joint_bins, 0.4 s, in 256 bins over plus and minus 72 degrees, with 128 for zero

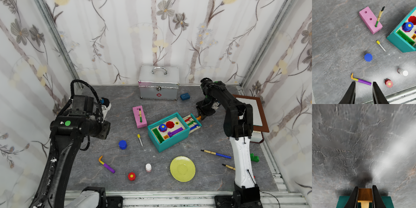R joints 7 143 126 -74 -7 69, 463 -222 24, -7 11 -99, -88 -48 1, 23. L joints -4 62 74 -71 9 12, 243 267 264, 49 -16 -86, -33 -95 -1, 27. Camera -127 59 881, 63 -1 -78, -1 -100 0

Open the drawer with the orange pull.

128 128 128 128 128 128 0 128 128 128 128 128 128 71
